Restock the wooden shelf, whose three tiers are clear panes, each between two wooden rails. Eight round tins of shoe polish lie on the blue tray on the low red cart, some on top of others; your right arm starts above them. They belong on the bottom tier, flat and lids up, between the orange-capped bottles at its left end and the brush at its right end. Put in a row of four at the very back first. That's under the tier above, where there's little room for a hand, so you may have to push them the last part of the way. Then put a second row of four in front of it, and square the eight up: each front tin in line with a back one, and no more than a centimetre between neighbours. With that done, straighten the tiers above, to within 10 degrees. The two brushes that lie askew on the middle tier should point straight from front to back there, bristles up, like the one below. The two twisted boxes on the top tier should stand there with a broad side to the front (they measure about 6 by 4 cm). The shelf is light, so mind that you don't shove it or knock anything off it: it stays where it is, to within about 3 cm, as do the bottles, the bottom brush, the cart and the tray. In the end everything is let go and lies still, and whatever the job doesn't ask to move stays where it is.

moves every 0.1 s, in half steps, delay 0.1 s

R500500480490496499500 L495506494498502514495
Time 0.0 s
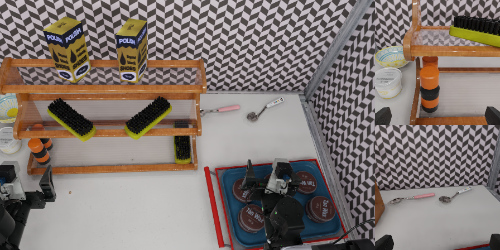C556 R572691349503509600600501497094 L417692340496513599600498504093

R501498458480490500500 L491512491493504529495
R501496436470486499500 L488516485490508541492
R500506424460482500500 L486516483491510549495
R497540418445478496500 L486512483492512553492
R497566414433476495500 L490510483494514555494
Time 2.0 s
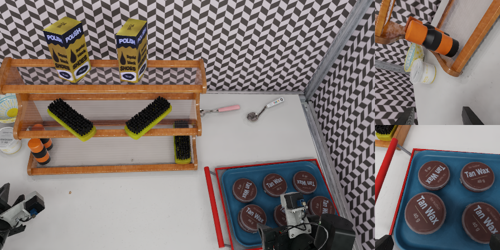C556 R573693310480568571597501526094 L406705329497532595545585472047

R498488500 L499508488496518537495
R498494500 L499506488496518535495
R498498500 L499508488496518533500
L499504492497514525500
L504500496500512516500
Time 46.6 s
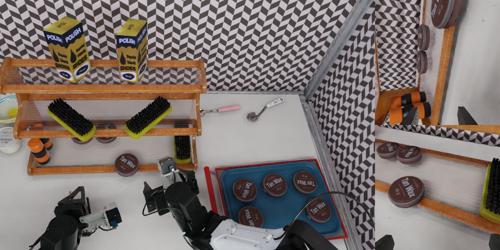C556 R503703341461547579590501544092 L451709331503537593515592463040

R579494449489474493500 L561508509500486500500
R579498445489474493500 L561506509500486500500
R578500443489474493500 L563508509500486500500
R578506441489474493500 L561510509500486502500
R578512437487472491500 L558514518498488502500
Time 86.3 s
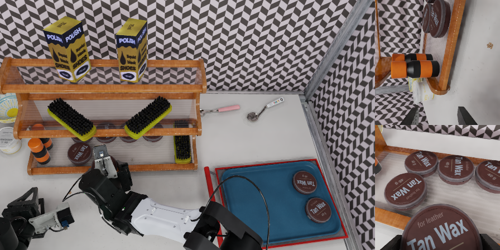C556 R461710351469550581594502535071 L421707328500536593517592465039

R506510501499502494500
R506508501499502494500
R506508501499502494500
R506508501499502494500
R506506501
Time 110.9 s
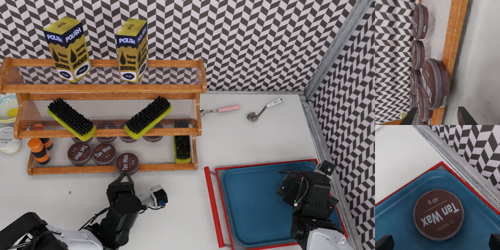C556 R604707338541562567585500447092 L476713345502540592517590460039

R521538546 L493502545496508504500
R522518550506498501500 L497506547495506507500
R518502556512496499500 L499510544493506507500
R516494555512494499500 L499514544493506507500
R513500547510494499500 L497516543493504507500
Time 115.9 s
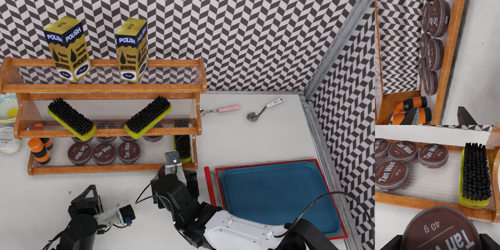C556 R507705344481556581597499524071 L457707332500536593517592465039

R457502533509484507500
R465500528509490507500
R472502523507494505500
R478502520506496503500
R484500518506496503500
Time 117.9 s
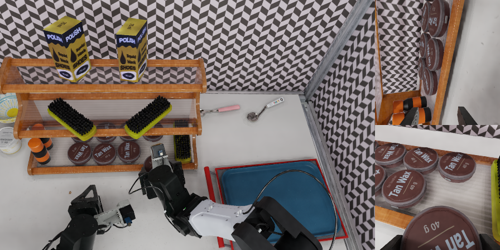C556 R497711354470551581594500534071 L457708332500536593517592465039

R496508515
R491516527
R488522534
R489524531
R492522519
R493520511
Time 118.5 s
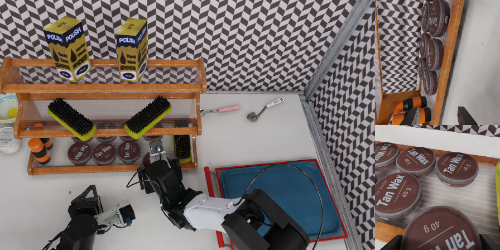C556 R495715359472551581595500533071 L457708332500536593517592465039

R494512505500496502514
R494506503500496502511
R496500498500496502512
R498502496498496500505
R502496482
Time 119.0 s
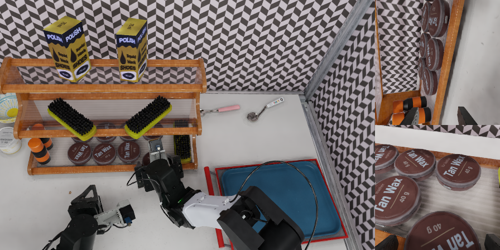C556 R495716361471549582594501533086 L457708332500536593517592465039

R507486471
R513470456
R520452445
R534438446500498500500
R545438449504500500500
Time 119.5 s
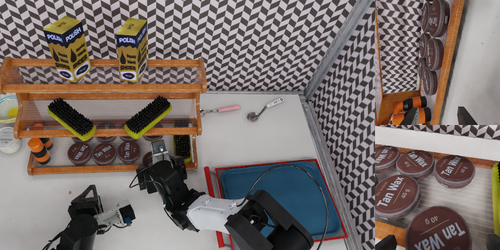C556 R497712358470549582594501533087 L457708332500536593517592465039

R561450453504500500500
R568460460506500497500
R571456468508500499500
R572450474512500503500
R570448474513498505500 L525504503
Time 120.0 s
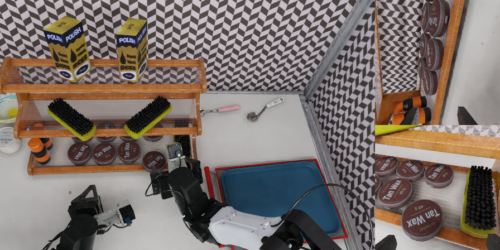C556 R508702352471545585595501532087 L457708332500536593517592465039

R567448473513496505500 L549506507
R565448473512496503500 L570508511500498500500
R563450471512496503500 L584510515
R561454469512494503505 L578514514498492500500
R563458469510494503505 L574516514498490502500
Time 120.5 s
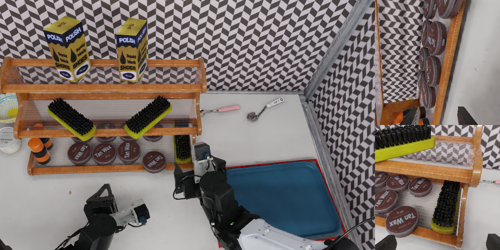C556 R522691349471535589595501530088 L467708333502535594517592465039

R559462469510494503500 L574518512498490502500
R555464470508494503500 L574520510498492504500
R543474471506492501500 L574522510496492504500
R535484472504492500500 L573522508496492504500
R519502474498492496500 L566524517496494504500
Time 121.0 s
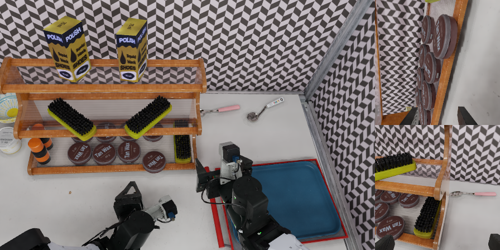C556 R535680347472525593596502529092 L484708336500535594519592466039

R506516477495492494500 L555526520494496505500
R500524480491492495500 L538526520495496507500
R500528482491494495500 L524524521495498507500
R502528482492494497500 L515522523495502507500
R502526482492496497500 L509522523494502505500
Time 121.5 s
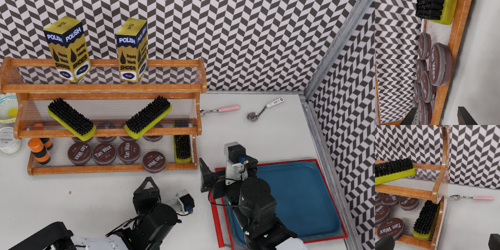C556 R536678346470523593595501531092 L493710340498536593520592465039

R502520484494496497500 L511522523492504505500
R501508492 L511522523494506505500
R500502496 L510522521494506505500
L510522519495508507500
L510520521495508507500
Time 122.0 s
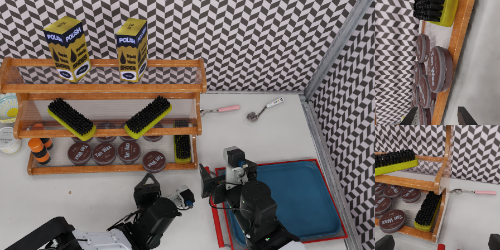C556 R536681344468527591595501532092 L493711343498538593520591463039

L512516517495508507500
L513516511496506504500
L513516507497506506500
L513516505497506506500
L513516505497506506500
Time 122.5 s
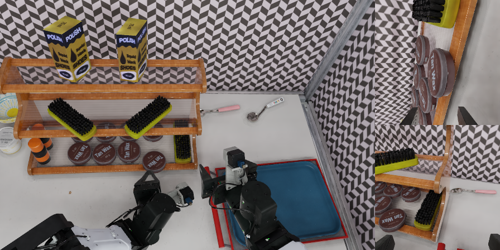C556 R536681344468527591595501533092 L493711345500538592519591462039

L511516505497504506500
L508514503496504504500
L504510502
L502504500
hold
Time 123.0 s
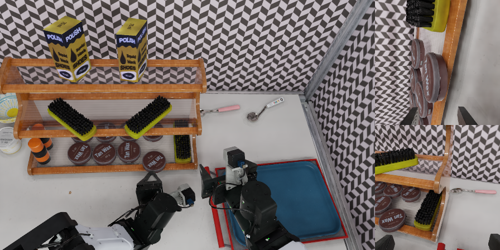C556 R536681344469527591595501533092 L494713346501540592516590460039

hold
hold
L495504511498490502500
L490508523496480504500
L494502537496478502500
L492498541498480500500
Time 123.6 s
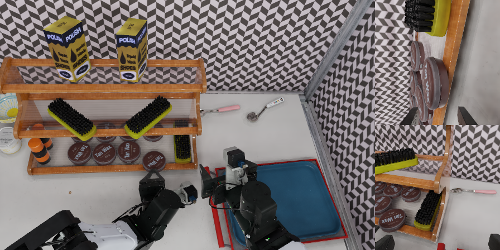C556 R536681344469527591595501533092 L496713349498541591516590460039

L488498541498488500500
L487500544498494500500
L485504544
L487504546498498500500
L490504539
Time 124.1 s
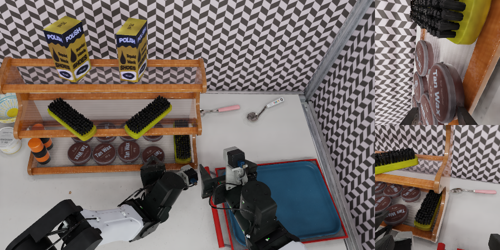C556 R536681344469527591595501533092 L494713358492541591519590461039

L494504533500498498500
L496506519
L499504508
L502496482
L506490459
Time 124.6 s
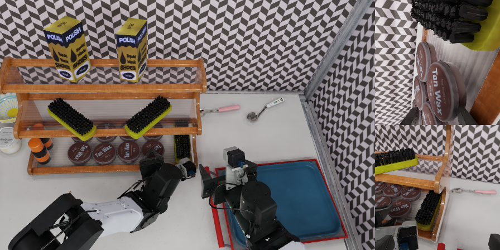C556 R536681344468527591595501533092 L493713363492542590520590460039

L507482435504496498500
L505470415505492493500
L494454424506484481505
L476442444507472469505
L455430477510462459506
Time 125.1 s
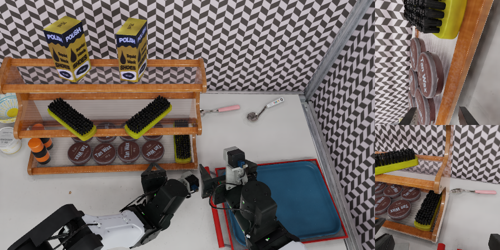C556 R536681344468527591595501533092 L495713352492543590521589460043

L445432490511458457500
L441442494511456457506
L439446497511456455500
L443442498511456455506
L448432500515456452500
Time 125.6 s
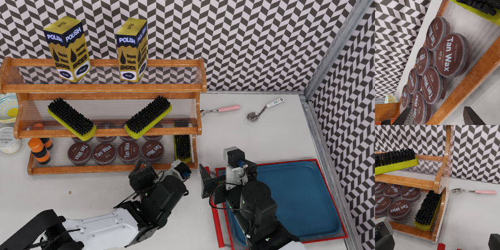C556 R536681344468527591595501533092 L488706351482543588548582470052

L450426501517456452506
L448428500519456454500
L445432498519456454506
L445434498519456456500
L445432498519456456506
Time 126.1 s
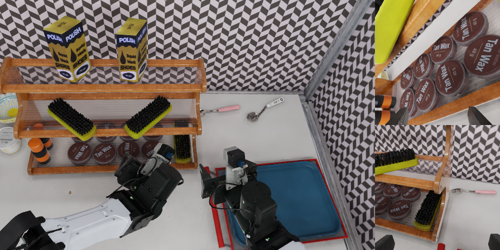C556 R536681344468527591595501533092 L480698352472544585573567489060

L445430498522454457500
L445430496522454457506
L445432494524454459500
L443432492524456459506
L441432492524456461500
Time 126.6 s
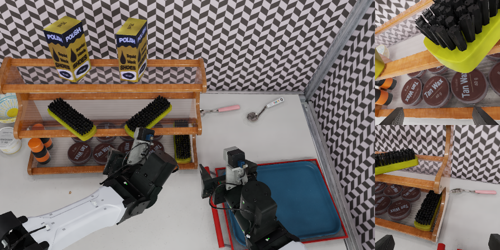C556 R536681344468527591595501533092 L473691354463546581587547513069

L441430492526456461506
L443430492526454463500
L443432490526456463506
L442432488526456465500
L437440493527456467506
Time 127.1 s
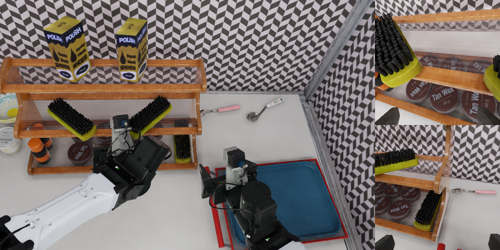C556 R536681344468527591595501533092 L465684355455547576589523539078

L436444499527458469500
L445452498522466478500
L454468501517476488500
L464478504511486495500
L470486505510490499500
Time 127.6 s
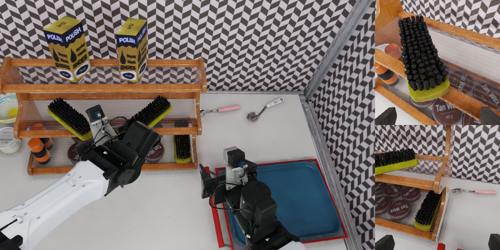C556 R536681344468527591595501533092 L457679357449548571582505556083

L473488507508492499500
L479492506506494501500
L480498504504496502500
L483502506
L483506506
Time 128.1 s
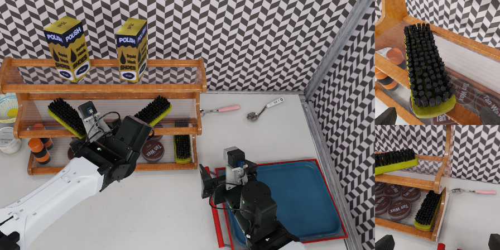C556 R536681344468527591595501533092 L453678360447546571580500560083

L484510502
L488512497
L493512495497500506500
L495512492496500504500
L493512493496500504500
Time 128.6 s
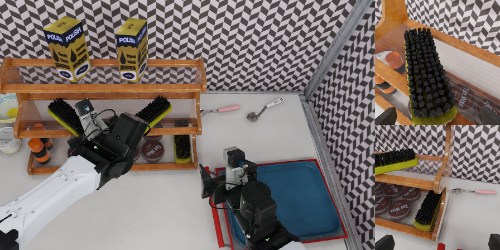C556 R536681344468527591595501533092 L452678362447546571580498561083

L493510493
L495504494
L498498498
L498494498
L498496498
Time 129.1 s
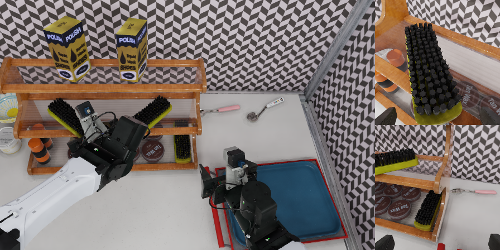C556 R536681344468527591595501533092 L451680361446546571580501560083

L498496498
L498496498
L498494498
L498494500
L498494500
L498494500
L498494500
L491498507
L484502516502496500500
L480506520500496500495
L481512524500498500495
L488516523
L495520525
L502522518498502500495
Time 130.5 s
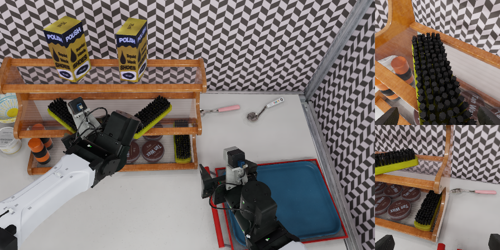C556 R536681344468527591595501533092 L446679364444544570578500563079

L505522513496504500495
L509520509496504498492
L507518507496504498492
L507520507496502498492
L507520507496502498492
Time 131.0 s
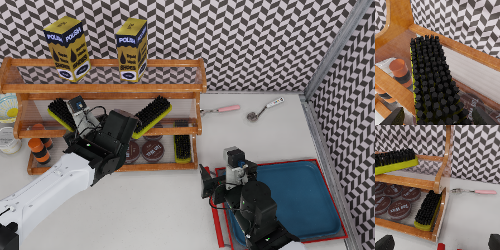C556 R536681344468527591595501533092 L446679365443544570578500563067

L507520505496502498492
L507512505498502498492
L502492502500506498492
L500478500502508498492
L493478495500522498492
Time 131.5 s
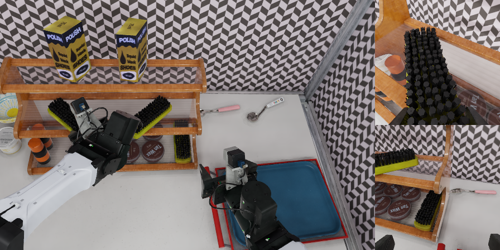C556 R536681344468527591595501533092 L446682366445545570579502561055

L487478487502534498495
L482478482502544498495
L485478488502550500506
L493478495504554500500
L498478498504558500500
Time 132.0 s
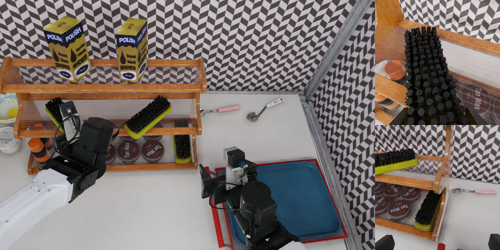C556 R536681344468527591595501533092 L441682363459547578589502545054

L500478498504558500500
L502478496504560500500
L506482495506556499500
L510486495506552499500
L518492496506538499500
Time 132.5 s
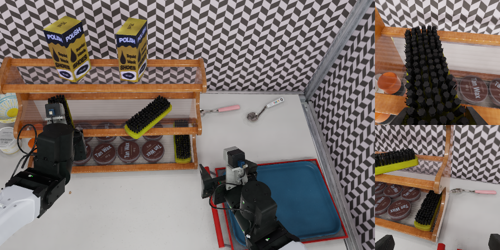C556 R536681344468527591595501533092 L437682362484548586598501518054

L520500496506526499500
L521500494504518500500
L517500492504512500500
L515500492500510500520
L511500491500508500520
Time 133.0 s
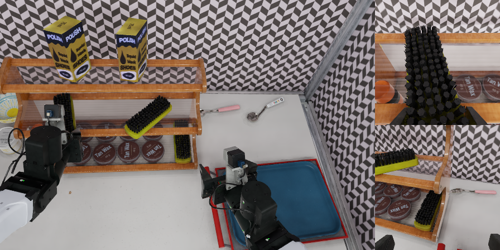C556 R536681344468527591595501533092 L437682363493546589600500507054

L509498493500506500513
L507496493
L506492495
L504488496
L504478479
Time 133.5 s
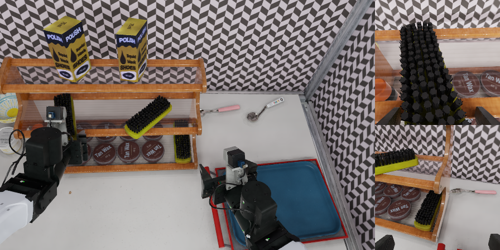C556 R536681344468527591595501533092 L438684362496547588600501505073

L502468464
L500458448
L505456439
L524468439500506500500
L538482442496512500500
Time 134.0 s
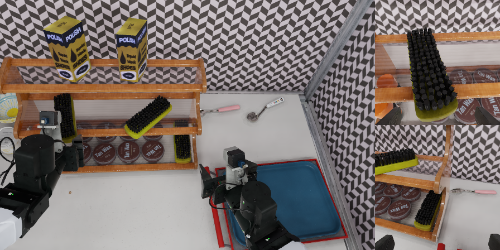C556 R536681344468527591595501533092 L439676354498544590600500502073

L557496454494518501500
L570504462494524501500
L582508475496530500506
L587506485496532500506
L587500505498534500505
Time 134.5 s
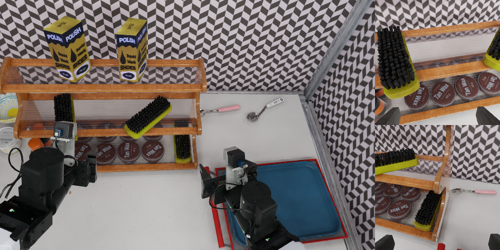C556 R536681344468527591595501533092 L452674345512545589599500487077

L587498521498534500500
L585494543500534500500
L586488555502534500500
L581488560504532500500
L573488558506526497500
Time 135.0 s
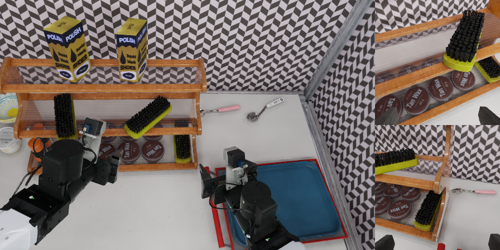C556 R536681344468527591595501533092 L467676350529548583594500467080

L562490550506520497500
L549494543506514497500
L539494540508510497500
L530496539508506497500
L526494535508504497500
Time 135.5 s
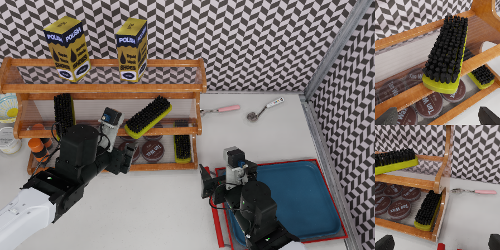C556 R536681344468527591595501533092 L475678356537549579591500457080

L524492534508502497500
L524490532508502495500
L522490532508502495500
L522494532506502497500
L521492530506502497500
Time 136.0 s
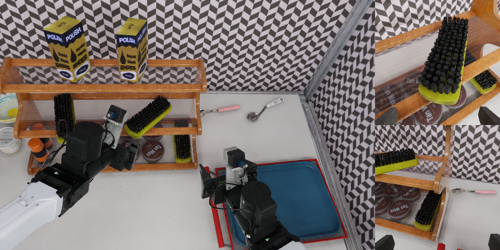C556 R536681344468527591595501533092 L477679360538548579590500457080

L517490526506500497500
L516490520506500497500
L514488517506500497500
L514488517506500497500
L512488517506500497500
L512488519506500497500
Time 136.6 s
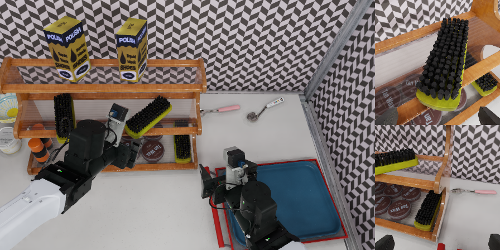C556 R536681344468527591595501533092 L477680361538548579590500456080

L510490515
L507494509
L502498504
hold
hold
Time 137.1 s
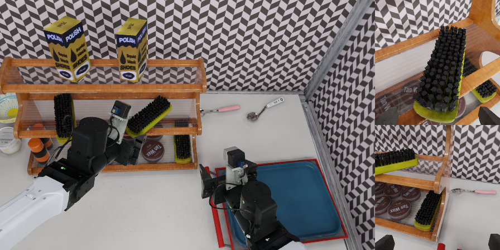C556 R536681344468527591595501533092 L479678363539546580590500456080

hold
L505508511500502500500
L512512521
L515518529
L515518527500504500500
L513514523
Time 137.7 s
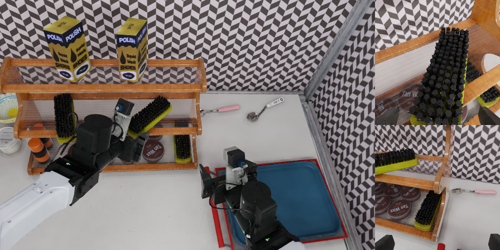C556 R536681344468527591595501533092 L481680367539546580590500456080

L512508519
L507502511500502500495
L503498506500502500495
L502498500500502500492
L500500498500502500492
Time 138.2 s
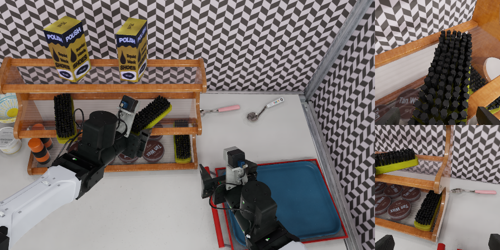C556 R536681344468527591595501533092 L483682370540546580589500455076

L500502496498502500492
L500504496498502500492
L500504496498502500492
L500506498498502500492
L500494496498496500492
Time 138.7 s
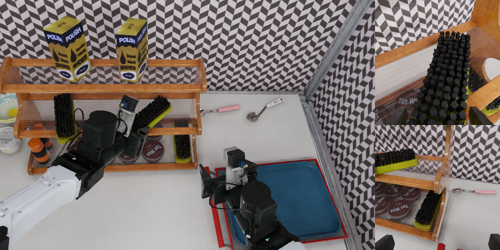C556 R536681344468527591595501533092 L483681370540545579589500455062

L502486496498490502492
L509486491498474502492
L517486486500460500492
L517488486500448498495
L509488491502438498495
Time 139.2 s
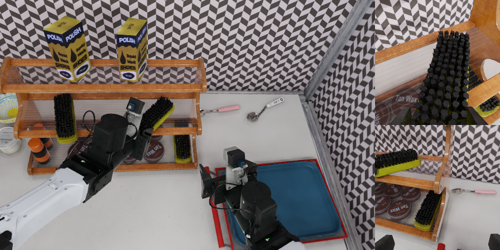C556 R536681344468527591595501533092 L486681368535547581592501460054

L498490500502432498506
L492496501502428498500
L488502499500432500500
L484506498500434500500
L475514497500450500500
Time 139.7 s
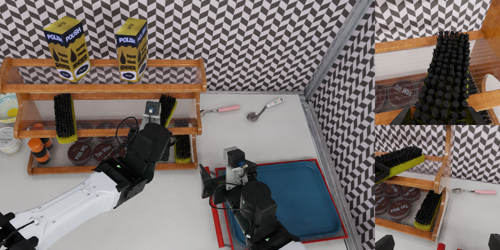C556 R536681344468527591595501533092 L494680366507546588600500492054

L469520495500464502500
L467518496500476502500
L474510497502482502500
L477510496502486502520
L481510496500488504520
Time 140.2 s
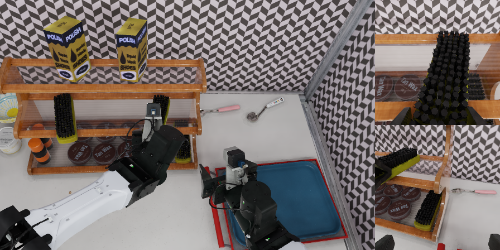C556 R536681344468527591595501533092 L493681366495546589600500506057

L483510496500490504513
L485512496498492504500
L487512495498494504500
L491512495
L496504478
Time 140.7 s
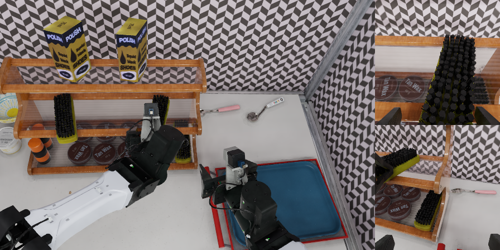C556 R536681344468527591595501533092 L491681366491545589599500510073

L500492464
L506476447
L505452437
L498418448510496497500
L490394463515492494500
